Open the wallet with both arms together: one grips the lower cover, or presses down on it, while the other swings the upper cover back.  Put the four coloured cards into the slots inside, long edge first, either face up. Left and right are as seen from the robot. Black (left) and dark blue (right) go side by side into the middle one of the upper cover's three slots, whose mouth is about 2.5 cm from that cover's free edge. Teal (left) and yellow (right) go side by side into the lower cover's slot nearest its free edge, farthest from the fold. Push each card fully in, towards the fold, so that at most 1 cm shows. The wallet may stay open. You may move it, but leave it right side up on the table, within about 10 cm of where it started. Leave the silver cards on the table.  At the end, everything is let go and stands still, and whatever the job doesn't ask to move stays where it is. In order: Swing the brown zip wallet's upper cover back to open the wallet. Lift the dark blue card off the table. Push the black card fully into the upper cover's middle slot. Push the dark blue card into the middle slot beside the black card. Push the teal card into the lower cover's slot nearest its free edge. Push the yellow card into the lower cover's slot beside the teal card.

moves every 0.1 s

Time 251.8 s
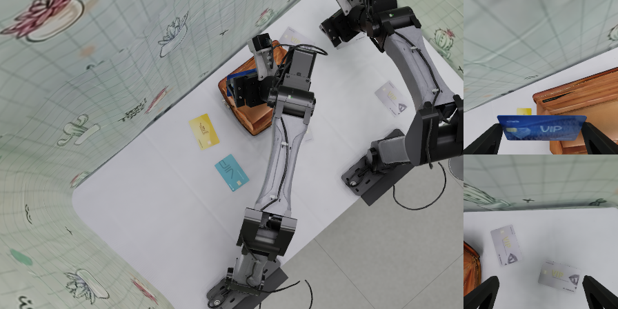C585 R563792358470587539579501561092 L509777317448573544585537538086

L549443550558478488500
L535471537545483489500
L523495528533488492500
L510514517522491495500
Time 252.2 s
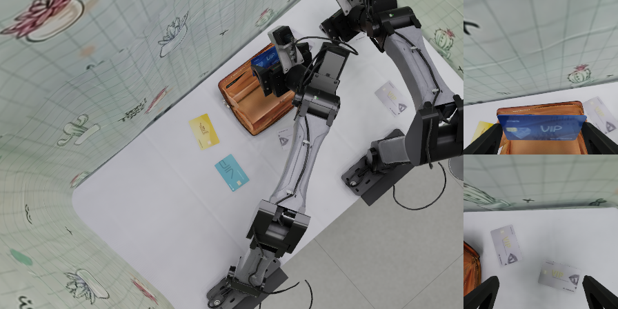C585 R563792358470587539579501561092 L520776327447560560581516556086

L504525511516493497500
L503516509514495498500
L504503509515496497500
L504488509515497497500
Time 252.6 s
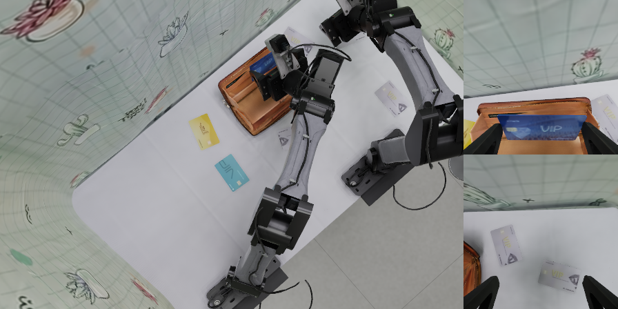C585 R563792358470587539579501561092 L520788328446559559580515558086

L504482507514497498500
L504480506512497498500
L503480504511497499500
L502480503510497499500
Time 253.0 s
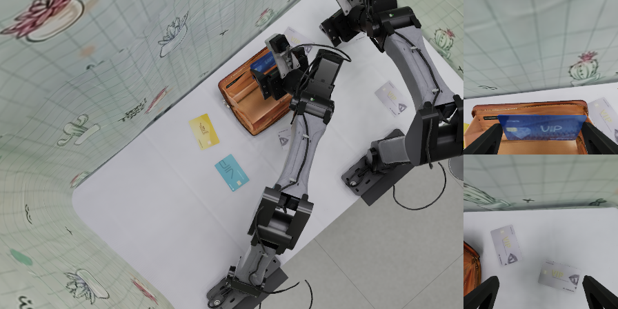C585 R563792358470587539579501561092 L520788329446558561580512559086

L502481503510497499500
L502482502509497499500
L502485500507498499500
L503486499505499499500
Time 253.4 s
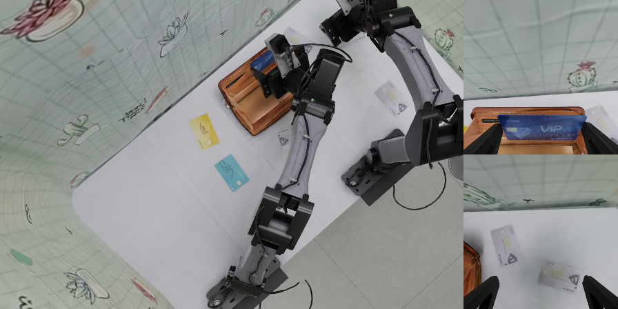C585 R563792358470587539579501561092 L520787330444554563578509562086

L502488499
L501488499
L500489499
L500493499
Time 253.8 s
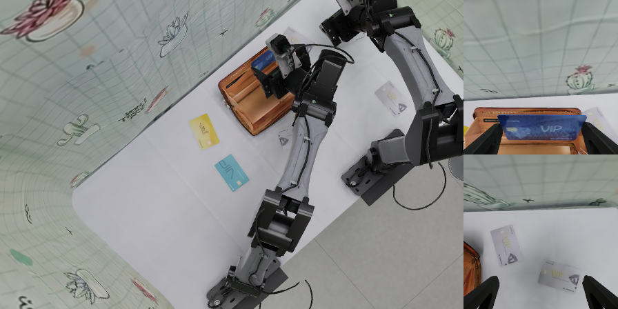C585 R563792358470587539579501561092 L520784330444553564578506563086

L500497500
hold
L500502500
L500502500
L500502500
L500502500
L500502500
L500502500
L500502500
L500502500
L500509508497502501500
L499515516495503501500
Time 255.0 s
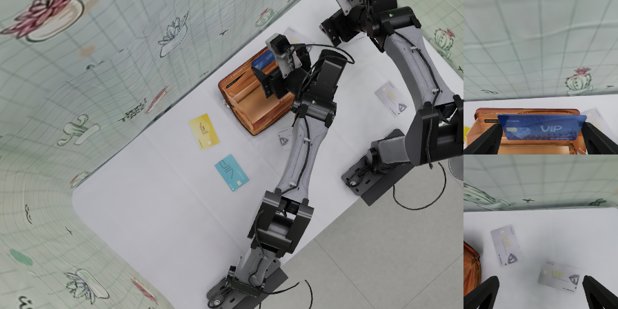C585 R563792358470587539579501561092 L521783330445553564578506562085

L499521525493504501500
L500530531491505501500
L496534524490504502500
L494532514490503502500
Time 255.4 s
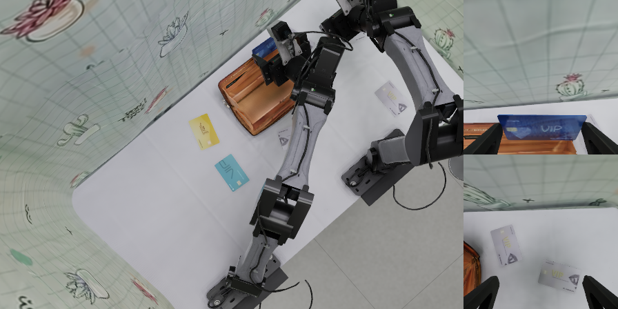C585 R563792358470587539579501561092 L521786338446554565580508560085

L495525508492502502500
L496520507494501501500
L495519507494501501500
L494522507494500501500
